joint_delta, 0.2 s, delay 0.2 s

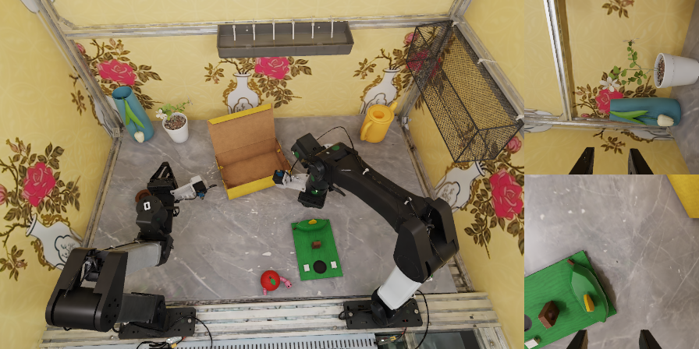R joints 31 97 82 -65 0 -39, 298 -125 143, 14 9 -99, 93 -34 10, 36. L joints -8 80 17 64 -10 91, 382 282 203, 100 4 2, 2 2 -100, 23. Camera -122 11 919, 55 0 -84, -3 -100 -2

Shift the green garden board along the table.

R547426387444506347499 L500500500500500500501
